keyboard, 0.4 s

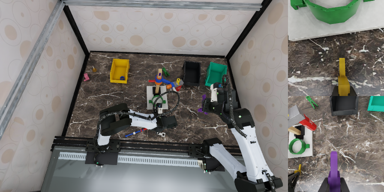R 317 743 351, -13 78 62, 98 21 -6, 14. L 83 956 332, 6 86 51, 99 0 -11, 12. Camera 978, 0 89 47, 100 0 0

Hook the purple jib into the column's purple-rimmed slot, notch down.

R> x14 L> r1 w1 z24
